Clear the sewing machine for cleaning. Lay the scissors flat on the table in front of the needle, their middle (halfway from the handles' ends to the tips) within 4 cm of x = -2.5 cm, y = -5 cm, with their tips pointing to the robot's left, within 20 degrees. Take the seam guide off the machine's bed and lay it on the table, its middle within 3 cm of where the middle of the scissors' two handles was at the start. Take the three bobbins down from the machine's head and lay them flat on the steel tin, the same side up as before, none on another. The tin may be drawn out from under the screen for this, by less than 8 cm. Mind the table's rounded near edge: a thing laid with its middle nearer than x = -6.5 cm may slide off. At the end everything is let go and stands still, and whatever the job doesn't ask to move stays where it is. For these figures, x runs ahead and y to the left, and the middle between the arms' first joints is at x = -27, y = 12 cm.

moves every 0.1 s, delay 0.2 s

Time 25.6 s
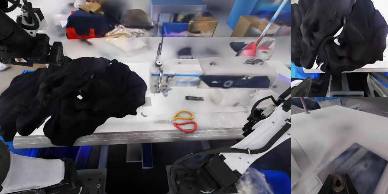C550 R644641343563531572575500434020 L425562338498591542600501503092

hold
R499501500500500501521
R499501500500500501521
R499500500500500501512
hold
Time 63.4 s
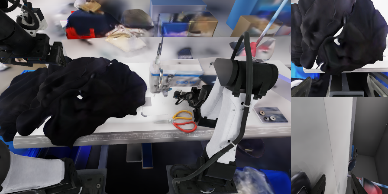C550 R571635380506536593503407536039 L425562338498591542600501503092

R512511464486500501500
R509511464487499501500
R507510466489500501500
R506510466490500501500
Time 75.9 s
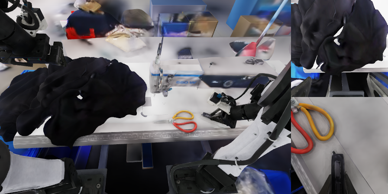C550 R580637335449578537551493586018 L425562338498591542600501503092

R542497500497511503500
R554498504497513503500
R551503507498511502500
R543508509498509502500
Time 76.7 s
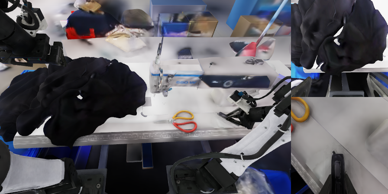C550 R598638334451577541567502575018 L425562338498591542600501503092

R510512506
R509513506
R508511505
R507508504
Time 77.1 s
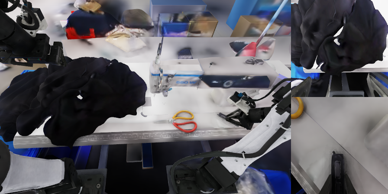C550 R599640335451577541567503574018 L425562338498591542600501503092

R506507504
R506507504
R506507504
R506507504
R506505503
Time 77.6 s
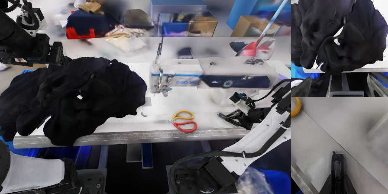C550 R600641335451577541567503574018 L425562338498591542600501503092

R505502503
R503502501
hold
hold
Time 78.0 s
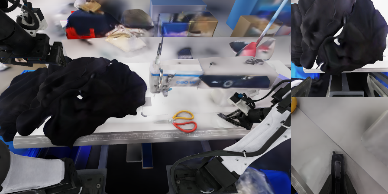C550 R601642336451577542567502574018 L425562338498591542600501503092

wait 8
R500501499500499500523
R500501499500499500523
R498500498499499501513
R497501498
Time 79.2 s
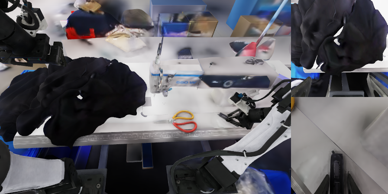C550 R602643337452577542567501574040 L425562338498591542600501503092

R498501499
R498501499
R498495498501500499500
R499488497502500497500
R496478493503500496500
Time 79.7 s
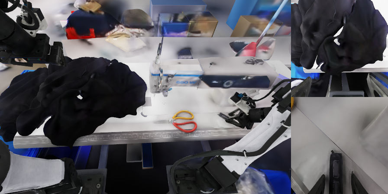C550 R602643337452577542567502574040 L425562338498591542600501503092

R493467489503500496500
R491456486504501497500
R492451485505501497500
R492459487505501498500
R494467491505501497500
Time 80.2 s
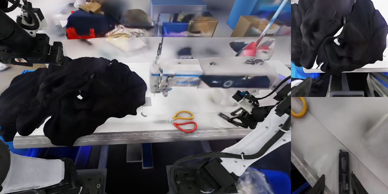C550 R599633332453579540567502574040 L425562338498591542600501503092

R496478496504501498500
R497484499504501498500
R498487500504501499500
R498487501504501499500
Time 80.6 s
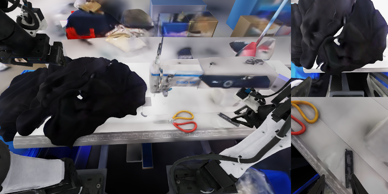C550 R598628329454579541567501575040 L425562338498591542600501503092

R498487501504501499500
R499488502504501498500
R499489502504501499500
R498493502503501500500
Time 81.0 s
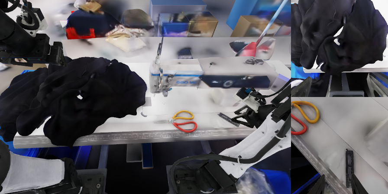C550 R598627329454579541566500575040 L425562338498591542600501503092

R497497501
R497499501
R498500500
hold
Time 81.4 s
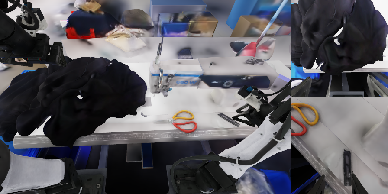C550 R598625330455578543567497574040 L425562338498591542600501503092

hold
hold
hold
hold
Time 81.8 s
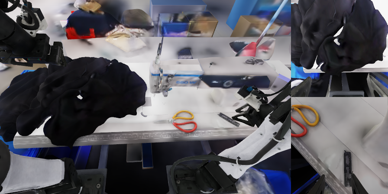C550 R598625330455578544567497574040 L425562338498591542600501503092

hold
hold
hold
hold
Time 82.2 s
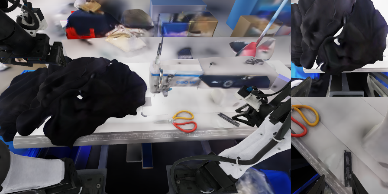C550 R598625330455578544567497574040 L425562338498591542600501503092

hold
hold
hold
hold
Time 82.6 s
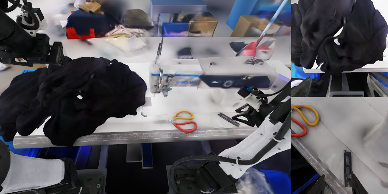C550 R598625330455578544567497574040 L425562338498591542600501503092

hold
hold
hold
hold
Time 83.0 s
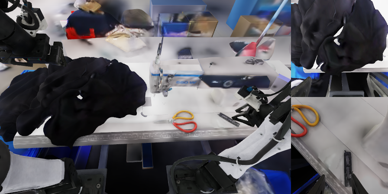C550 R598625330455578544567497574040 L425562338498591542600501503092

done
